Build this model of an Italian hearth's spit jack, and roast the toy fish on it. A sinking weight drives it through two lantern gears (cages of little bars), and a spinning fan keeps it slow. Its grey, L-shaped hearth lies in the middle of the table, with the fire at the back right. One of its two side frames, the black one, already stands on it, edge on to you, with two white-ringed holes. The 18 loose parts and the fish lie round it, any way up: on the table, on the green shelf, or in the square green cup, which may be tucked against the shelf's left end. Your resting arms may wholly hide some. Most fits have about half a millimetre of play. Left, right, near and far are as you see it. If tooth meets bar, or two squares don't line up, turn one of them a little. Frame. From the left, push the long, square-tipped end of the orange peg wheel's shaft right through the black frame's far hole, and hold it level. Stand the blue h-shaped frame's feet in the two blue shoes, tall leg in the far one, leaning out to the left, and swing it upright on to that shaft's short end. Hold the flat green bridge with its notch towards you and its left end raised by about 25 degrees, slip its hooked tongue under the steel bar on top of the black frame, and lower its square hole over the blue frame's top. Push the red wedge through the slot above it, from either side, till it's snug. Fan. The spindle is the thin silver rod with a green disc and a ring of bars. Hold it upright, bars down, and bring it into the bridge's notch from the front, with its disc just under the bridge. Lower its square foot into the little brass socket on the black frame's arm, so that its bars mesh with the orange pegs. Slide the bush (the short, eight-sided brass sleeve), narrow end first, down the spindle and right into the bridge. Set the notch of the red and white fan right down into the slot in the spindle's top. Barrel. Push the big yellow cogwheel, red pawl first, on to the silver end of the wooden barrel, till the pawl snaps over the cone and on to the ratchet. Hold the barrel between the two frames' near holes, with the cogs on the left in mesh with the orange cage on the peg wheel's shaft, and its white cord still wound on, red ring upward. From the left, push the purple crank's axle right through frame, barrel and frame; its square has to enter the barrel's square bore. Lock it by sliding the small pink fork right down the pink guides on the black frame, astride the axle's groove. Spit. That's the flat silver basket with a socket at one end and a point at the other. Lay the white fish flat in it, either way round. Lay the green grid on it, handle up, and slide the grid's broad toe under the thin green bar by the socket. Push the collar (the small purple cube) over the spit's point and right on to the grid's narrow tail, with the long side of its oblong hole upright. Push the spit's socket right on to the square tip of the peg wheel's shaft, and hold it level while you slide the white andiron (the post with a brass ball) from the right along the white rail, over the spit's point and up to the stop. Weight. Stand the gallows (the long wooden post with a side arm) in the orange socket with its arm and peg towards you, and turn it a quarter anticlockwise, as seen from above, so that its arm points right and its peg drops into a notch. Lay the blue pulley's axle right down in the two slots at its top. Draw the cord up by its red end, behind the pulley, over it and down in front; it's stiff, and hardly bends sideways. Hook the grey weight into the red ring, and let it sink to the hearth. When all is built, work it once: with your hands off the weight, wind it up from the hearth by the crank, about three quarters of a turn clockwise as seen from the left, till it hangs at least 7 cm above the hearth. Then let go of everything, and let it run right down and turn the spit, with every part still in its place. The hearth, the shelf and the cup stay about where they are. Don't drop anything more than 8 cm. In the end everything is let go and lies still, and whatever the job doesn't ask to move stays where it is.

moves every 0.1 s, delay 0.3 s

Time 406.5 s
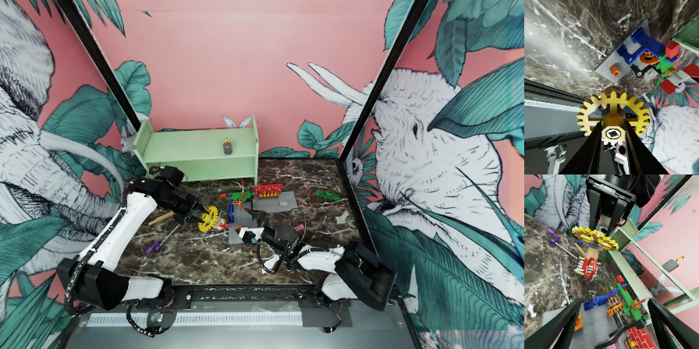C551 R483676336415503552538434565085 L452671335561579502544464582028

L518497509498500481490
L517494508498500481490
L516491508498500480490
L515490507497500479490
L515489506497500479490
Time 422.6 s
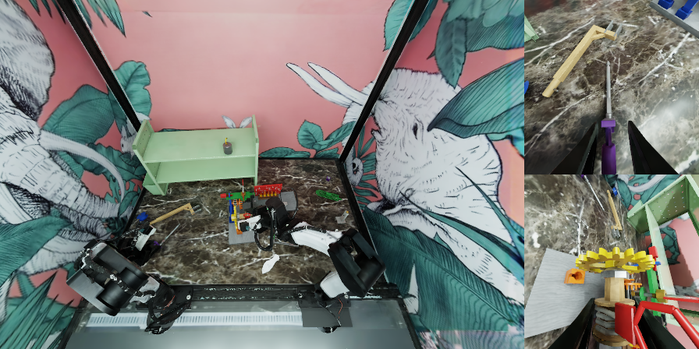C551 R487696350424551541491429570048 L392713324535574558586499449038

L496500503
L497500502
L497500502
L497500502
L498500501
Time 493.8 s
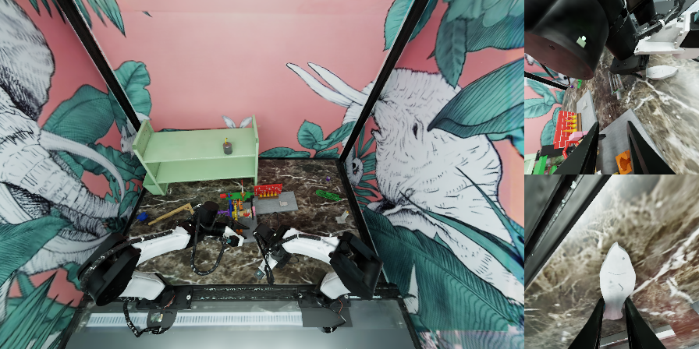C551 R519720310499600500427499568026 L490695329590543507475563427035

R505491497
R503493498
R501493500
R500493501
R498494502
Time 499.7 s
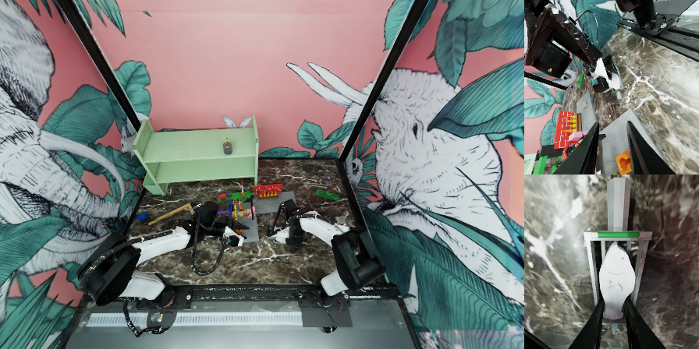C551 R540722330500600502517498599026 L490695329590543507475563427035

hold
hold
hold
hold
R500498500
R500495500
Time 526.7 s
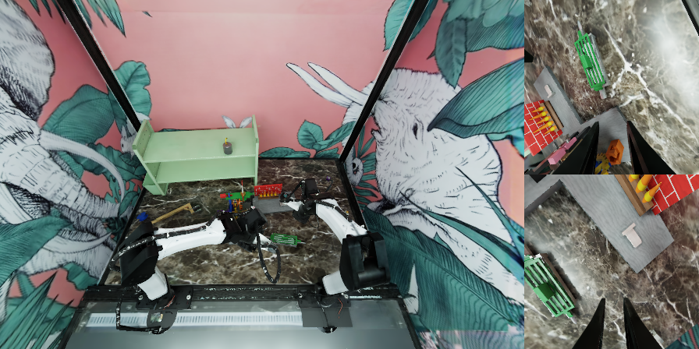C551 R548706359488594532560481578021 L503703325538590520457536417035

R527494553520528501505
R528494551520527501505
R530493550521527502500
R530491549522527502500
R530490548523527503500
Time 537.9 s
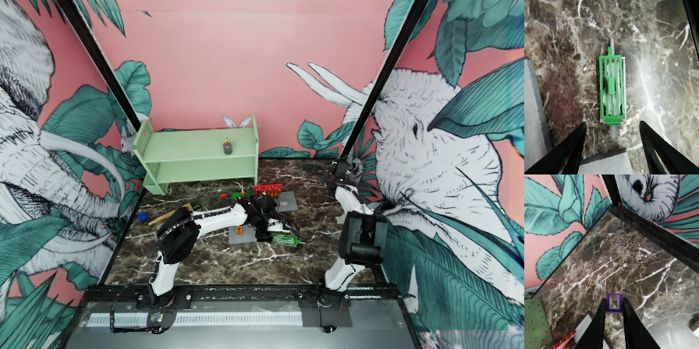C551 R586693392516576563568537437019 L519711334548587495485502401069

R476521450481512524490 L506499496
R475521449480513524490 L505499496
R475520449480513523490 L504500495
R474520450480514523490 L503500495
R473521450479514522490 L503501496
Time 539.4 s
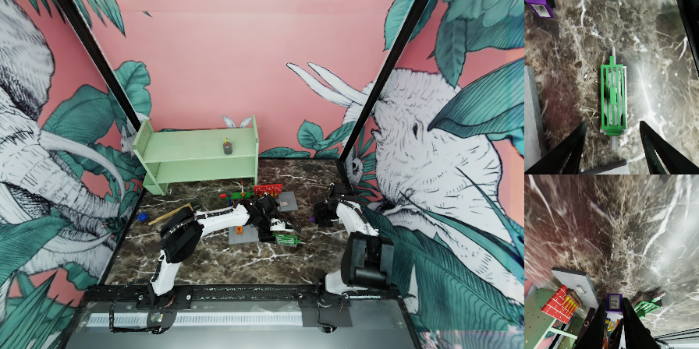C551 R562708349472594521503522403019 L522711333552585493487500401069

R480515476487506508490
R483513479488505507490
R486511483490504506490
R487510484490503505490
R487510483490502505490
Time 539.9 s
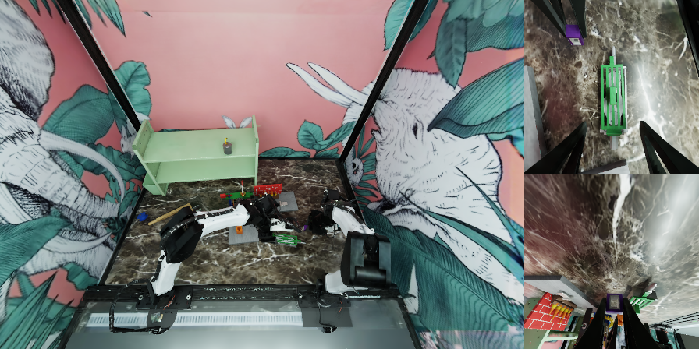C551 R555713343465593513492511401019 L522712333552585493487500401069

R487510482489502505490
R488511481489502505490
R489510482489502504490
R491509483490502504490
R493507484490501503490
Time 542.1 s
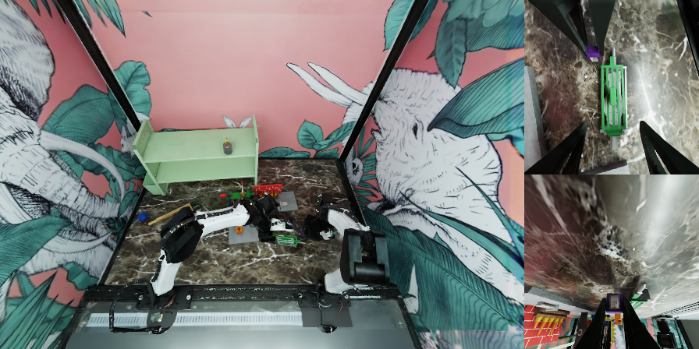C551 R550718337459591504487499401019 L523713333552585493486500401069

R501502504 L508507503
R501502504 L508507504
R501502504 L507509502
R500501504 L507510502
R500501504 L506508502
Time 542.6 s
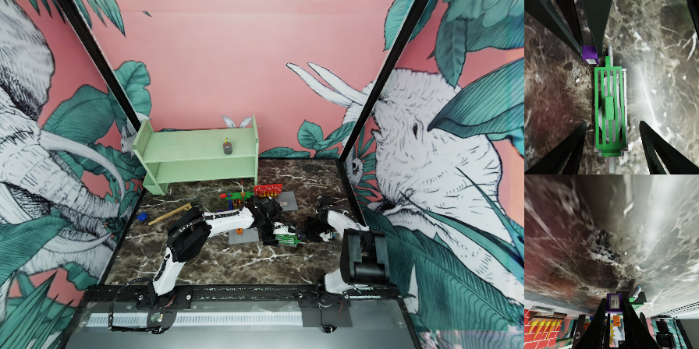C551 R550719336459591503487498401019 L526717332551586492485499401069

R500503503 L505505503
R500504503501500499490 L503502503
R501504503 L502501503
R501502504 L502501503
R502500505 L502501502
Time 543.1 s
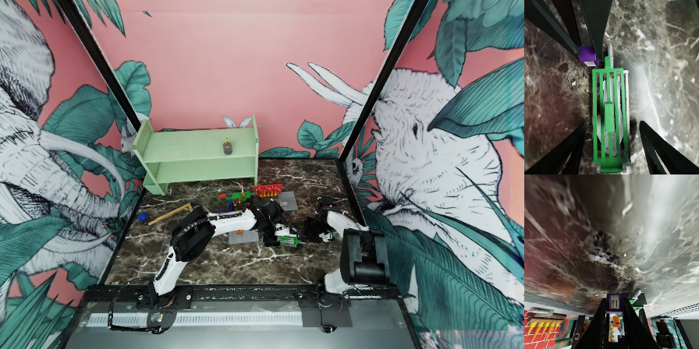C551 R549720336459591503487498401019 L527720332551586492485499401069

R502500505 L501501502
R501500505
R501500505
R501500504
R501500503
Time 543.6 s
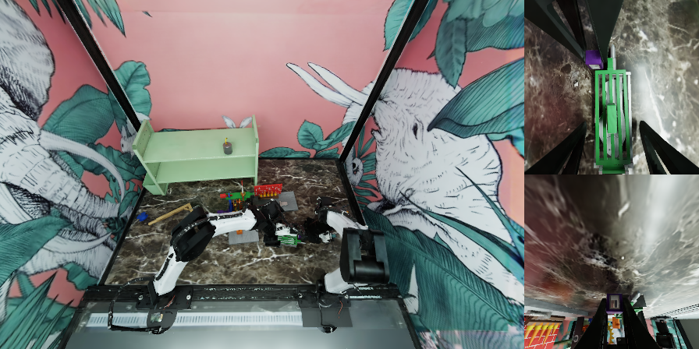C551 R549720335459591503487497401019 L528720332551586493486500401069

R501500502
hold
L500501499500500500495
L500501499500500500495
L500501499500500500495
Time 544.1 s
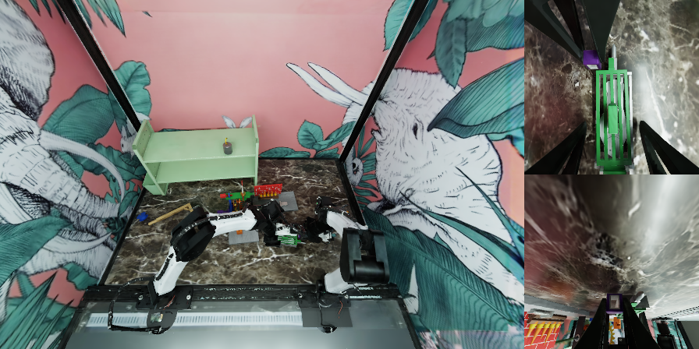C551 R549720336460591504487499401019 L528720332551586493486500401069

L499501499500500501495
L499501500500500501495
L499501500500500501495
L499501500500500501495
L499500500500500500495
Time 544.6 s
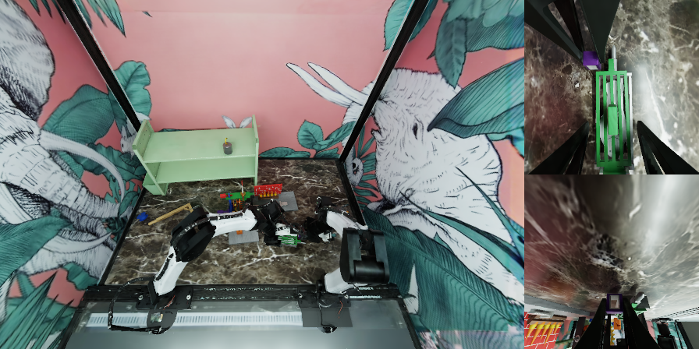C551 R550720336460592504487499401019 L528720332551586494486501401061

L499500500500500500495
L499500499499500500495
L499500499499500500495
L499500499499500500495
L499500499499500500495
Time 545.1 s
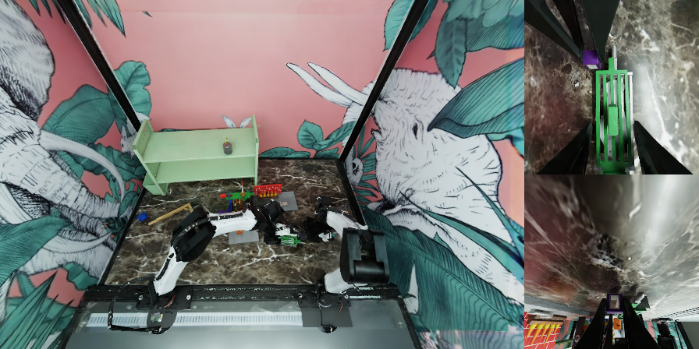C551 R550720336460592504487499401020 L528721332551586494487501401053

L499499499500500500495
L499499500500500500495
L499500500500500500495
L499500500500500500495
L499500499500500500508
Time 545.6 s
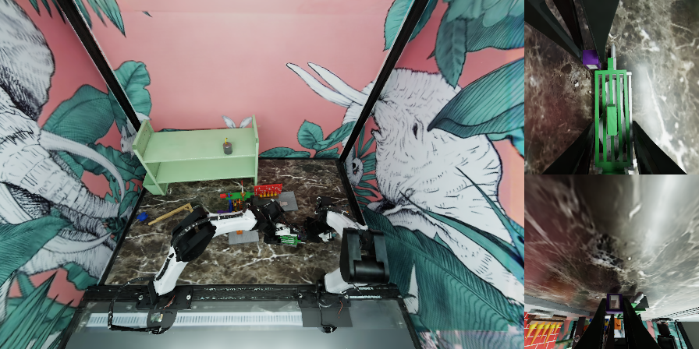C551 R550720336460592504487499401020 L528721332551586494487501401047

L499500500
L499500499
L499500500
R500500499 L499500499
R500500497
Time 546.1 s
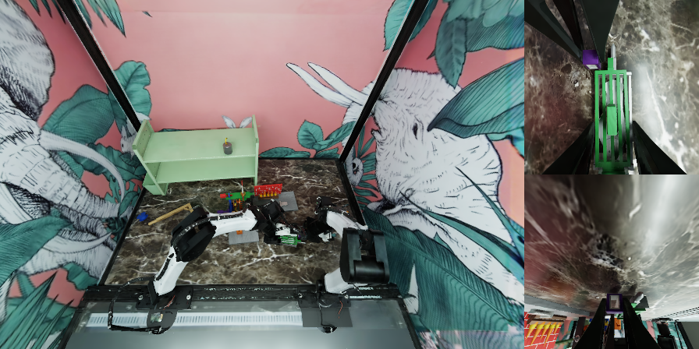C551 R550720336460592504487499401020 L528721332551586494487501401047

R499500495501500500490 L499500499
R499500494
R499500493502501500490
R499500494
R499500496
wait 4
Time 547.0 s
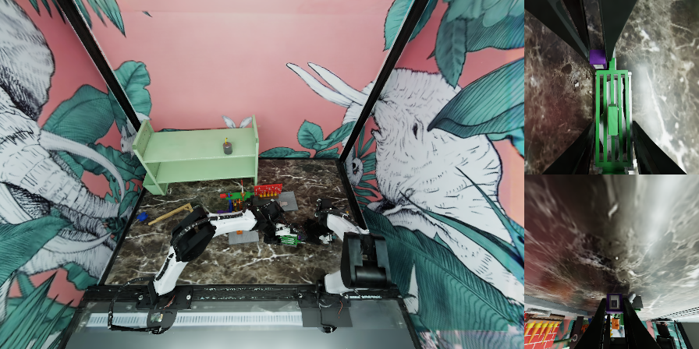C551 R549720334460592505486500401020 L528721332551586494487501401047

hold
hold
hold
hold
hold
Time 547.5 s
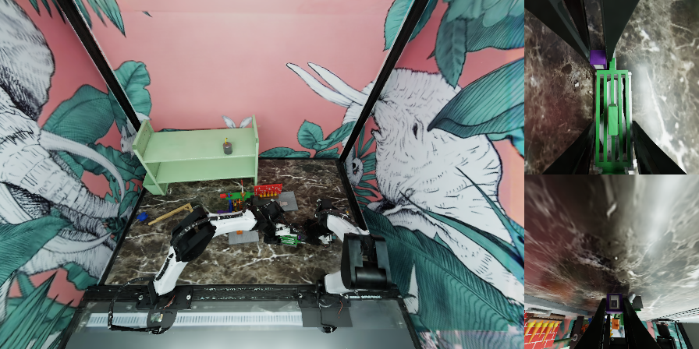C551 R549720334460592506486500401020 L528721332551586494487501401047

R500500499501498500490
R500500499502497500490
R500500499503496500490
R500499500503495499490
R500499501503496499490
R500500500502497500490
hold
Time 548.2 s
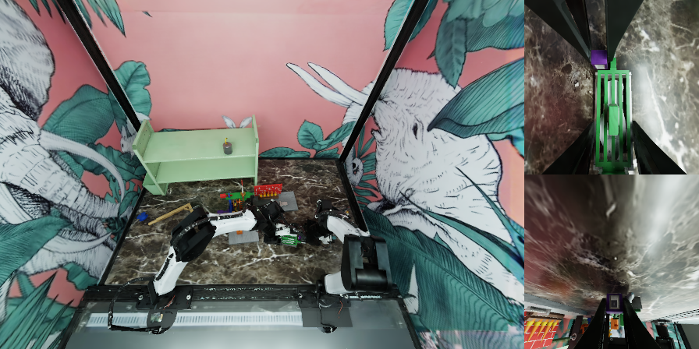C551 R549720334460592507487502401020 L528721332551586494487501401047

hold
hold
hold
R501500502498501500490
R501500504497502501490
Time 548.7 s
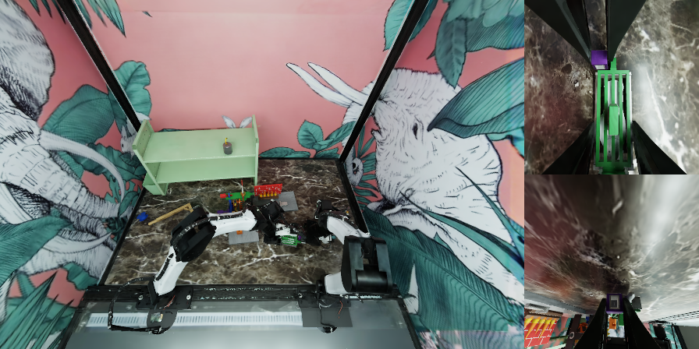C551 R549720334460591508489504401020 L528721332551586494487501401047

R507499503497502501490
R513499503497502501490
R518498501498502501490
R518499499
R517499497
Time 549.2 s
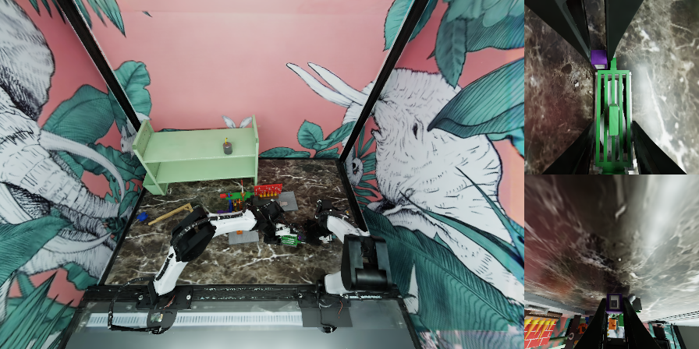C551 R550721334460592507489503401020 L528721332551586494487501401047

R517499496
R511498497498498501490
R507498495498498501490
R504498492498498501490
R505499491
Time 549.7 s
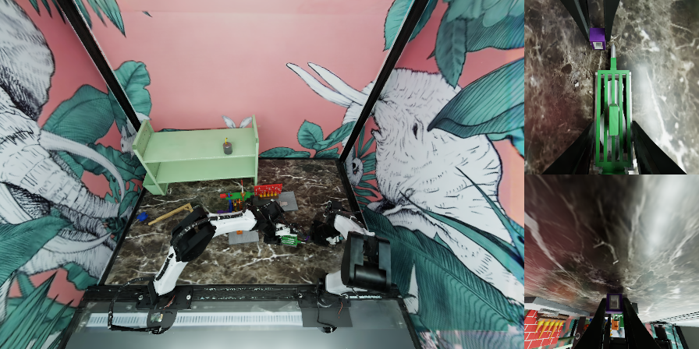C551 R558721333461592508487503401020 L528721332551586494487501401047

R504499491
R500499489
R497499487
R496499486
R496500488497500501490
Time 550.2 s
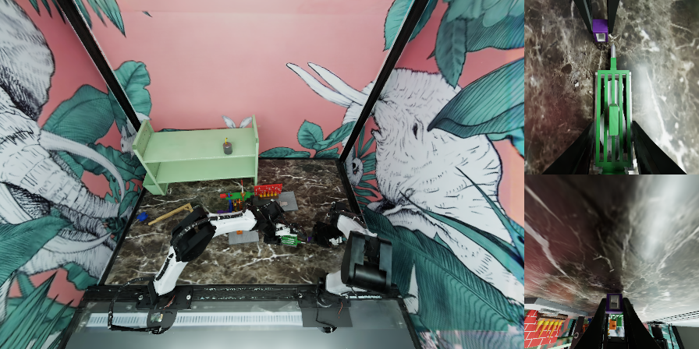C551 R560721332461592507489503401020 L528721332551586494487501401047

R497500491497500501490
R498500494497500501490
R498500494
R498500495
R498500495
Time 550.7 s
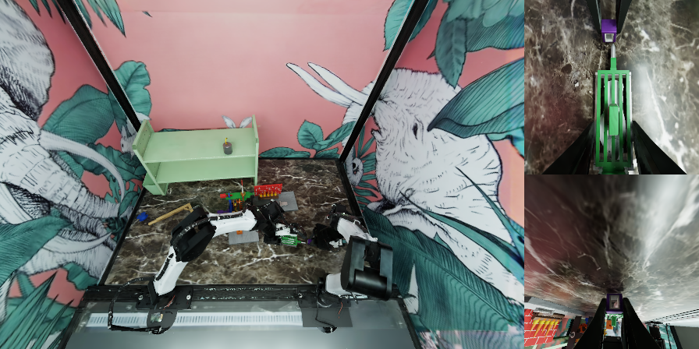C551 R559720329461592507489503401020 L528721332551586494487501401047

R499500495
R499500497
R499500498
hold
hold
hold
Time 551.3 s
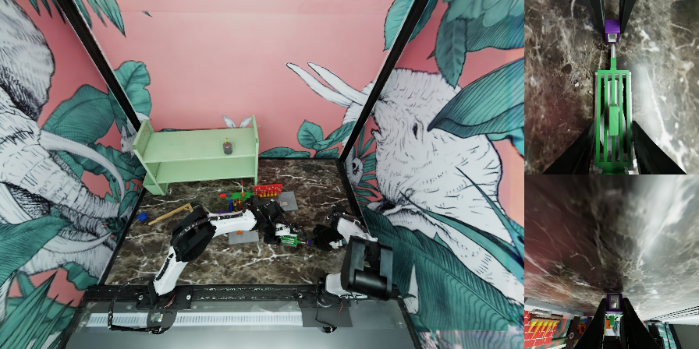C551 R559720328460592506489501401020 L528721332551586494487501401047

hold
R499500500499502500490
R497501500499503500490
R495501500498503501490
R493501500499503501490
R492500503
R491500504
R491499506
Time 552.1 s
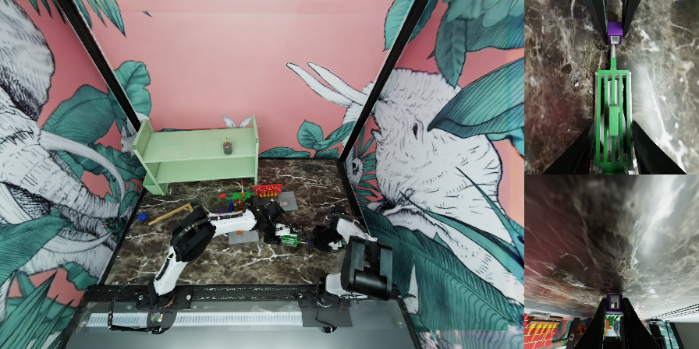C551 R558721327460592504487499401020 L528721332551586494487501401047

R490499507
R489499507 L502500501
R500500500500500500490 L503500501
R500500500500500500490 L504500501
L504500501
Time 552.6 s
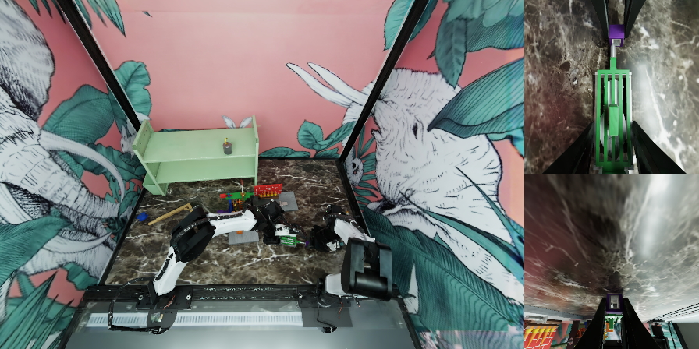C551 R556721327462593503485497401020 L527721332550587494487500401047

L504500501
R500499501502499502490 L504500501
R502497502503499504490 L504500501
R501497503503498504490 L504500501
R499498505503498502490 L504499501
R498499504502498501490 L503500501
R499499504 L503500501
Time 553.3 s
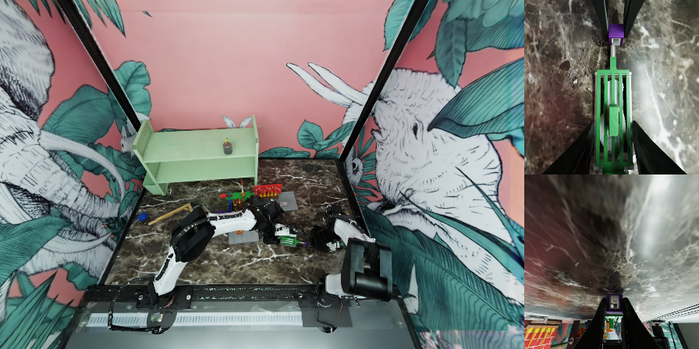C551 R556721327461592504485498401020 L527721332550587494487500401047

R500499504 L502500501
R500499504
R500499504
R500499504
R500499504
R500499504
R500499504
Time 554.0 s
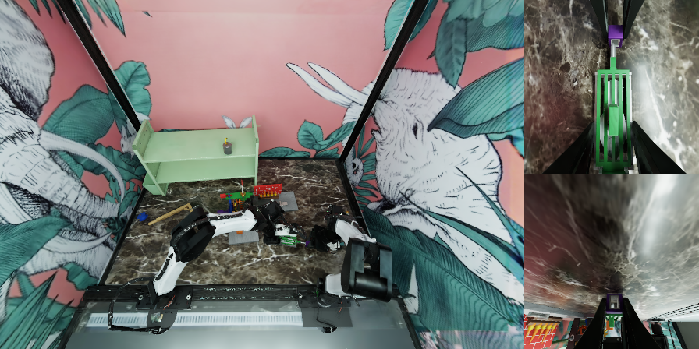C551 R556721327460592504486499401020 L528721332550586494487500401047

R500499504
R500499504
R500499503
hold
hold
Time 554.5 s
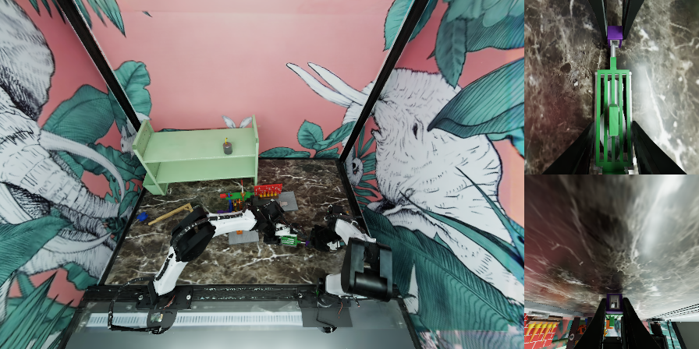C551 R556721328460591505486499401020 L528721332551586494487500401047

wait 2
R498500500499500500508
R495499501
R493498501
R492498500498501501500
R492498501
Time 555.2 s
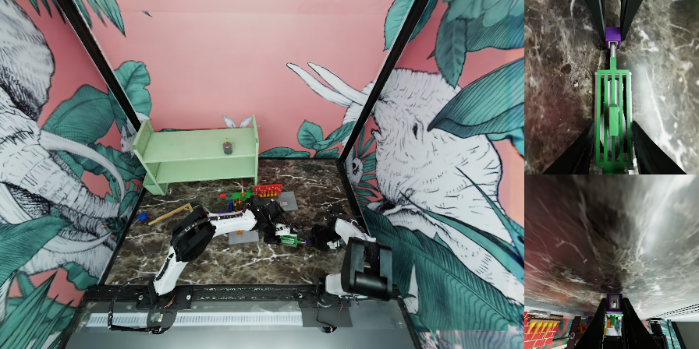C551 R556720328459591505488500401020 L528721332551586494487501401047

R491499501
R491499501
R491499501
R491499501498502501500
R491499501
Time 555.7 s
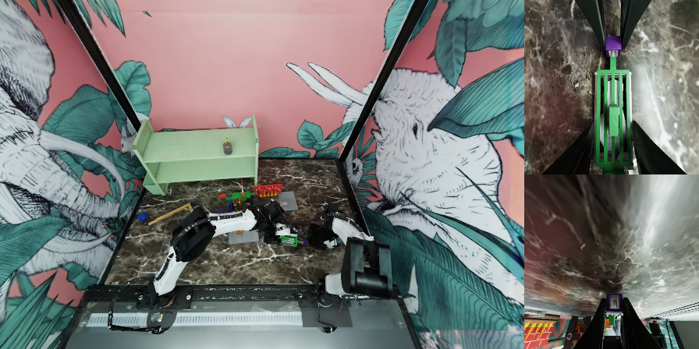C551 R553720329459591504489499401020 L528720332551586494487501401047

R490499501
R490499501
R491499501
R491499501
R491499501
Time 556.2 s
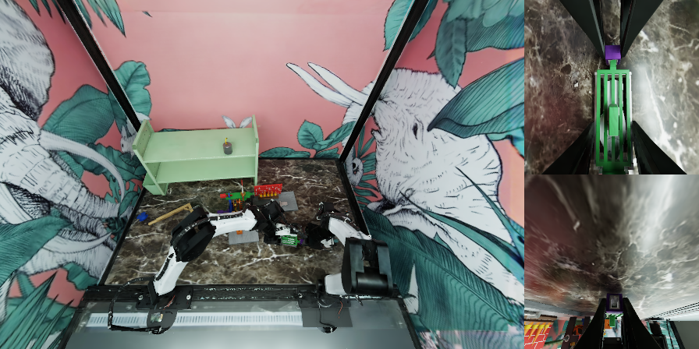C551 R550720329460591503489498401020 L528721332551586493486500401047

R491499501
R492499501
R493499500
R497499500500501501500
R500500500499502500500
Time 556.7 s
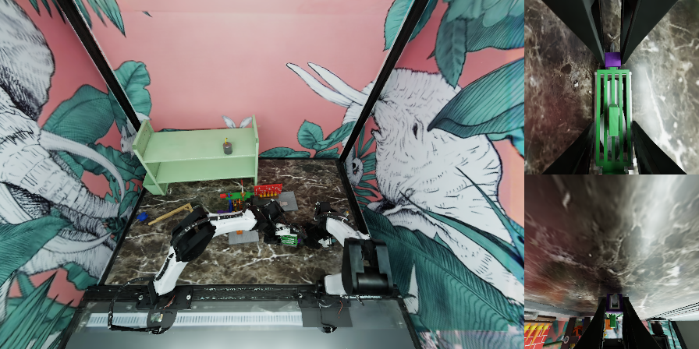C551 R548720330460592502488498401020 L528721332551586494487500401047

hold
hold
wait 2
R500500499500501500516 L500501500500500500490
R499500499500501500516
R503492499500500500510
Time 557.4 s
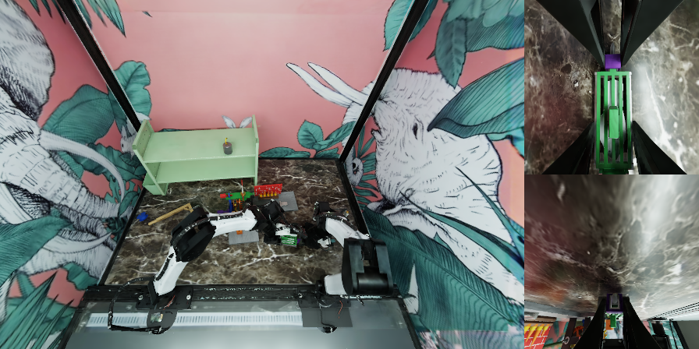C551 R547720330460592502488497401020 L528721332551586494487501401047

R507483499
R512473498501499499500
R516468496502499498500
R523467497502496495500
R529469499500494492500
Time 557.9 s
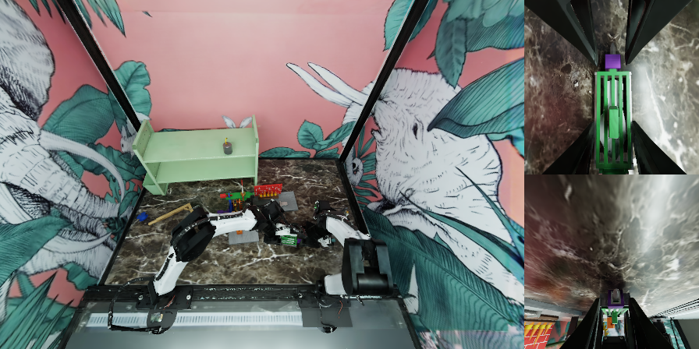C551 R548718331460592503486497401035 L528721332551586494487501401047

R532473501500493490500
R535478503499492489500 L500500500500500500518
R537484503497492489500 L500500500500500500518
R538487505497492490500 L500500500500500500513
R539488508497491490500 L503499499
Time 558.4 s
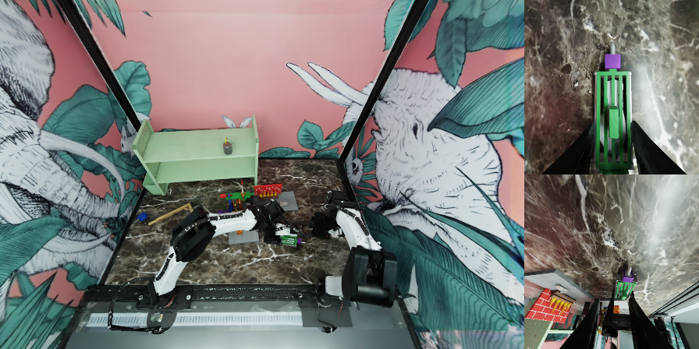C551 R558703336466594510488506401035 L528721332551586494487501401050

R540489509497491490500 L506498498
R539490510497491490500 L509496498
R540492511497492490505 L514496496499500499500
R541493511497492490505 L515498494
R541494512497492490500 L515501494
